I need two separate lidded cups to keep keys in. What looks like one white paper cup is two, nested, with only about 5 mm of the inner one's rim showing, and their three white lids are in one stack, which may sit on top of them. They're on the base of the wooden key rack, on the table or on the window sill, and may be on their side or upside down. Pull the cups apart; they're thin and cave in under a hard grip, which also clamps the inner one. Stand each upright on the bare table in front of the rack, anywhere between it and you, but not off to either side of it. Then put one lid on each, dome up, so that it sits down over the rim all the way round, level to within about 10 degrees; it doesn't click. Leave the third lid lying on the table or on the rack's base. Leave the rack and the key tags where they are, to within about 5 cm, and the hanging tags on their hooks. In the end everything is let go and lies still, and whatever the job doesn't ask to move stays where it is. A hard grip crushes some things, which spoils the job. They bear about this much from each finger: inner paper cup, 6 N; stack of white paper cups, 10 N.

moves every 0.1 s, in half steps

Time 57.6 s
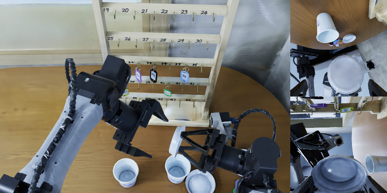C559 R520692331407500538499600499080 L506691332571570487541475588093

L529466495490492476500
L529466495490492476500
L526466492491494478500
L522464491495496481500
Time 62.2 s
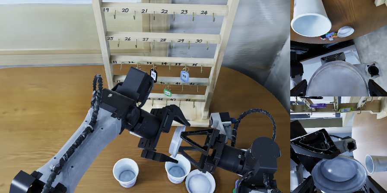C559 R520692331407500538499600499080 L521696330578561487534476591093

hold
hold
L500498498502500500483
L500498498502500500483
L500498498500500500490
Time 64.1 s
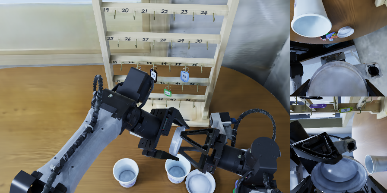C559 R520692331407500538499600499084 L521696330578561487533476591079

R500500500500500500509
L497496504
L497496506
L497496506
L497496504
L499496504
R526502492500498498500 L472498512508506501500
R554504482499498494500 L442502519516510503500
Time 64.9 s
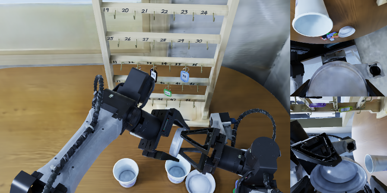C559 R521693330407501537500600498093 L520696330578562487535476591079

R552506482498498489500 L447506514525518506500
R539504486498496488500 L463514502533526509500
R518508489498492486500 L488516488540534513500
R514520490492492485500 L497514481544538513500
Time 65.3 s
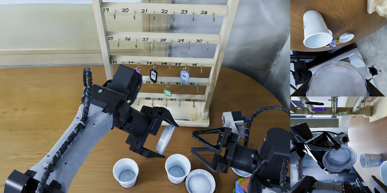C559 R527692330408505538506600500093 L514698332575566489542467585079

R516526486490494484500 L497512483546538514500
R517526485491494482500 L492514485546536516500
R517524483491494482500 L490520484544536517500
R519526483489496480500 L491526482544536517500
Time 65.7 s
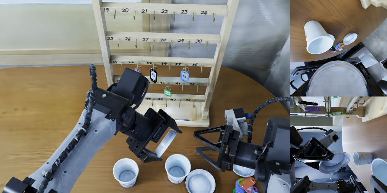C559 R530693331408515535516599499093 L514698330568573491559453565079

R527538484486496475500 L492526485544536517500
R531546485483496471500 L492524489546534518500
R539550484480496462500 L493520495548534516500
R544552479479494456500 L494520497550536514500
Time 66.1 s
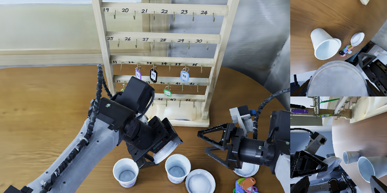C559 R535697332411531534532595496093 L512701326561579495572448545079

R548554478478494452500 L494520497550536514500
R548556478476492449500 L496520499550536514500
R550556478474492447500 L498518500550536514500
R552554478474492447500 L498518502550536514500
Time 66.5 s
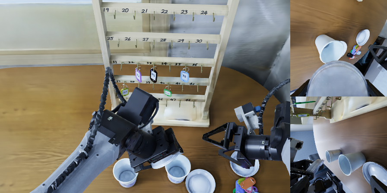C559 R541703333422555529555583492093 L512704324555584502581446521079

R556552481474494447500 L497516504550536514500
R556552481474494447500 L497516504550536514500
R556552481474494447500 L499516506552536515500
R558552481476494447500 L501514506552536515500
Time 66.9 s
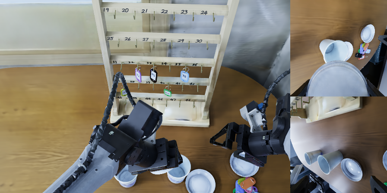C559 R550709333439576523575565488093 L511706322550586510586450496079

R556550481476494447500 L501514506552534515500
R556548483476494447500 L501512508552534515500
R557546485476494447500 L501512508552534515500
R559546485476496447500 L502510511553534513500
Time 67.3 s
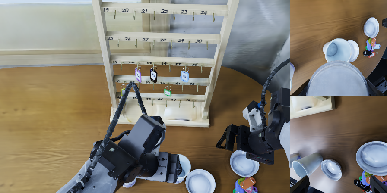C559 R557715334460590515590542486093 L510708320547586520587459473079

R559546485477496445500 L502508511555536513500
R559544485477496445500 L504508511555536513500
R559540487477496445500 L504504511553534513500
R559536487478498450500 L506502513551532512500
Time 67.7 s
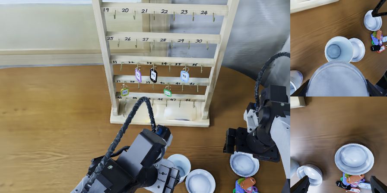C559 R564721334484599507598517488093 L510711318545584529583472451079

R551528488482500459500 L506500515543526509500
R536518488486502473500 L506500513543526509500
R522510489490504484500 L506502511545528509500
R513506492493504493500 L508508511539524508500
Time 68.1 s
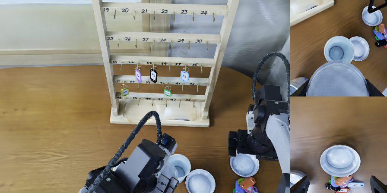C559 R568724333497600503599504489093 L509712317545581536576486437079

R508504491495504495500 L510508514534518506500
R505504493494504497500 L511508518526512502500
R503504492494504497500 L511510518522510500500
R501504492494504499500 L512510516520510499500
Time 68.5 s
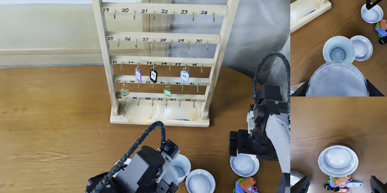C559 R569724333498600502599502488093 L510714318546579540573493432079

R501504492494502499500 L512512514518508501500
R499502492 L510510514516506501500
R499500492 L510506512512504500500
R499498494 L506506511510504500500
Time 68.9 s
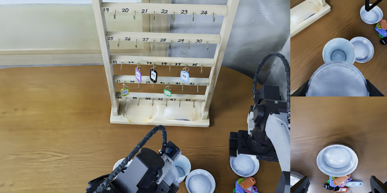C559 R569724332499600500599501487093 L511715318547577543571496430079

L507506509508504501500
L505508509508502501500
L505508507506502501500
L503510507
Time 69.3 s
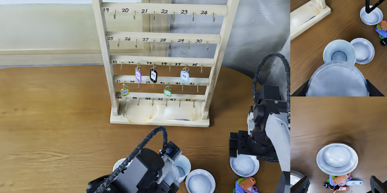C559 R569724332499600500599501487093 L511714319547576544571497429079

L503508505
L502506502
hold
hold
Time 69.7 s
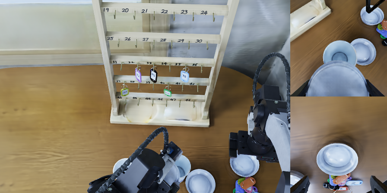C559 R569724332499600500599501487093 L511715320548576545570498429079

hold
hold
R498520502 L514506512502500498500
R496536501 L529510523505500497500
R496548501 L536512530505500495500
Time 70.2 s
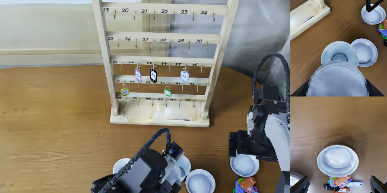C559 R569725333499600501599501487093 L512717320547576545570498429079

R496550497 L537500532508500491500
R498542498 L537482534510500487500
R500530500 L537472534512500488500
R500526500 L535470532510500487500
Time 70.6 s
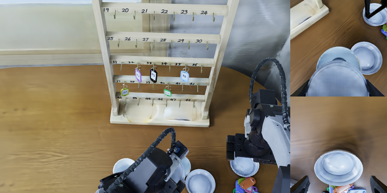C559 R568730333499600500599501488093 L516721323548575545570499428079

R499526496 L532474530510500489500
R499526494 L528478527508500491500
R499526494 L528480525508500491500
R499526494 L526478525508500491500
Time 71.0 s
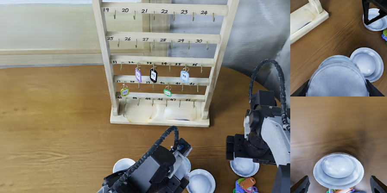C559 R568731333499600501599501488093 L519722326549573546570499428079

R499522494 L523476520508500491500
R499520492 L517474517505500493500
R499518492 L516476515505500495500
R499518492 L514476512505500495500
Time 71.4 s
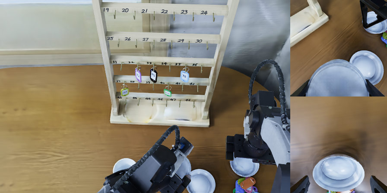C559 R568732333499600501599501488093 L520721326550572547569499428079

R499518492 L512478512503500494500
R499514492 L512480512
R499508496 L511482510
R500502500 L505490505
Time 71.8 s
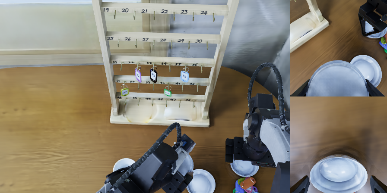C559 R568734332499600500599501487093 L521719328552571549569499428079

hold
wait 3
L500510500498500502500
L498518498497500504500
L498524498495500505500
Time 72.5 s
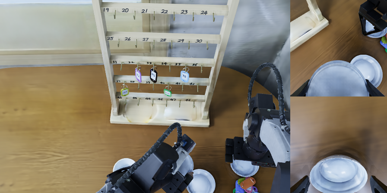C559 R568734332499600500599501487093 L521720328551571548569499428079

L498518498
L498514500
L498514500497500504500
L498518500
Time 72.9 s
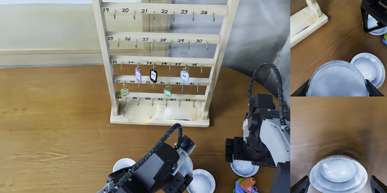C559 R568734332499600500599501487093 L521723328550573547569499428079

L498520498495500503500
L498514498
L496512497
L495512495
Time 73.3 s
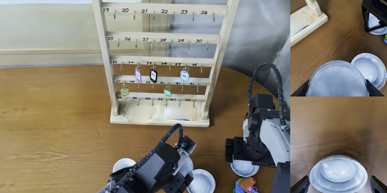C559 R568734332499600500599501487093 L521723328550573547569499428079

L495512495
L497512493
L497512493
L497512493
L495512495
L495508495
L497504495
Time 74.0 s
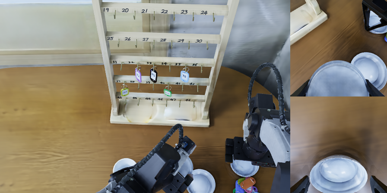C559 R568734332499600500599501487093 L521724328549574546569499428079

L497504495
L497504495
L497504495
L497504495
L497504495
L496502497
L496502497
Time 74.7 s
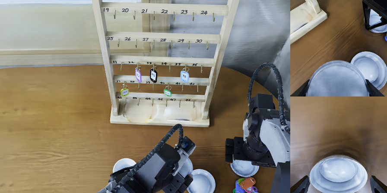C559 R568734332499600500599501487093 L521725328549574546569498428079

L498502498
hold
hold
L498502498500500502515
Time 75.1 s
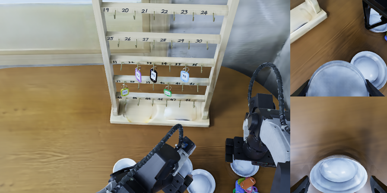C559 R568734332499600500599501487093 L521725327549575545569498428081

L498500500500500502515
L500498500502500500510
L503492505
L505490507505500497500
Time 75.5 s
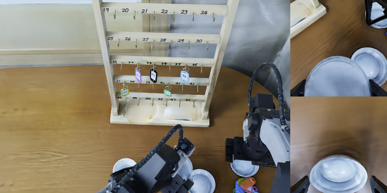C559 R568734332499600500599501487093 L520726327547576544569498428093

L505490509505500497500
L505490507505500497500
L505490505
L489472490
L472452475500498498500
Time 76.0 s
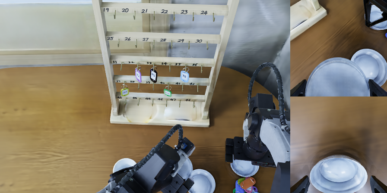C559 R568734332499600500599501487093 L520725327548575545569498428093

L457432463
L465444468
R500500500500500500482 L467468478482488497500
R500500500500500500482 L466494486466480498500
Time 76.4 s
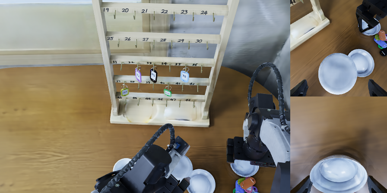C559 R568734332499600500599501487082 L516714323550573546571496429093

R500500500500500500490 L464498494454474495500
L473478506455470489500
L479474505454470486500
L480482501449470488500
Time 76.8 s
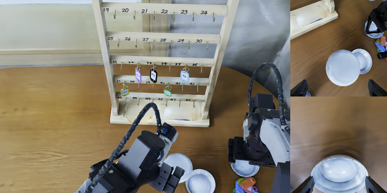C559 R568734332499600500599501487078 L512710326549578540579480443093

R496470499502500502507 L480490497447470487500
R494440499501500504500 L481496495447470489500
R494440499 L486500488457478493500
R476440496507502519500 L490496488457478491500
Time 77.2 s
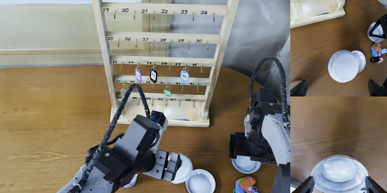C559 R568729333498600500599502487078 L510708327549582531585465459093

R457448489511504534500 L489492490455476491500
R443446489513506547500 L491486494451472488500
R437444492516508553500 L493484495449470488500
R435446491515508557500 L493486491447470487500
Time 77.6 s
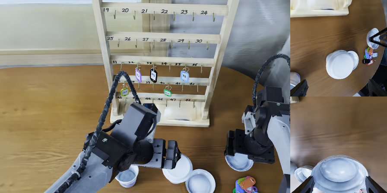C559 R561722333479598505596522485078 L509705329551583523586454478093

R431448491517508559500 L494486489447470487500
R427450488514506561500 L492486489445470487500
R425450488516506561500 L492484487445468487500
R426446494516506561500 L492484487445468487500
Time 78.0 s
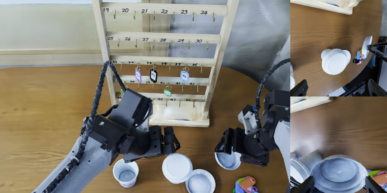C559 R553717332454588511587547484078 L508701330554583514584445502093

R426444494518508562500 L494484487445468487500
R429440501521508560500 L494484487443470487500
R431440501523508560500 L494484489443468487500
R433436503524508561500 L494482487443468487500
